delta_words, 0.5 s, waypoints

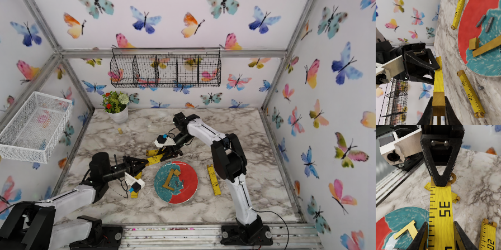R -124 740 417, -75 47 -46, -50 5 86, 32. L -186 732 383, 85 25 47, -18 97 -18, 14. Camera 884, 0 77 63, 100 0 0

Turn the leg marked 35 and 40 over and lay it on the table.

R down 1 tipaway 0 close 9 L down 1 near 1 tipaway 0 close 7
